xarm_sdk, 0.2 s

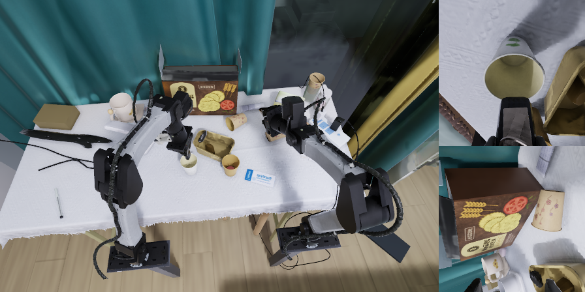R 414 -193 215, 79 32 -52, -46 -23 -85, 47. L 324 108 162, -4 -14 -99, 94 -34 1, 30. Camera -146 13 914, 53 -3 -84, -10 -100 -2
right.set_servo_cartesian([414.3, -192.8, 214.7, -121.2, -2.0, -66.5])
right.set_gripper_position(430)
left.set_servo_cartesian([323.7, 107.5, 161.9, 179.4, 8.1, 69.8])
left.set_gripper_position(272)

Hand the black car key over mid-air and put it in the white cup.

right.set_servo_cartesian([414.2, -192.6, 214.6, -121.2, -2.0, -66.5])
right.set_gripper_position(435)
left.set_servo_cartesian([322.5, 107.5, 163.4, 179.8, 8.2, 70.0])
left.set_gripper_position(227)
